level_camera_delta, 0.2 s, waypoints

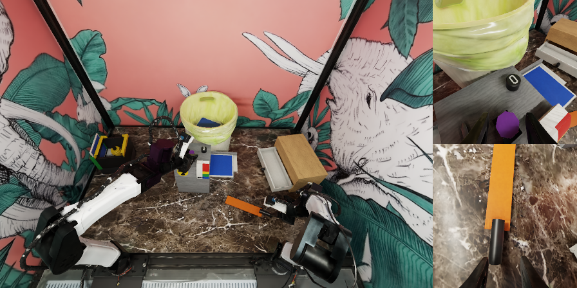R 275 849 323, -50 82 27, 29 -13 95, 36. L -86 654 482, 53 47 70, 80 -1 -60, 42. Camera 904, 2 77 63, 100 -3 0

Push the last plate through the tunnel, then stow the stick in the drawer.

R500500500500500500499 L500500500
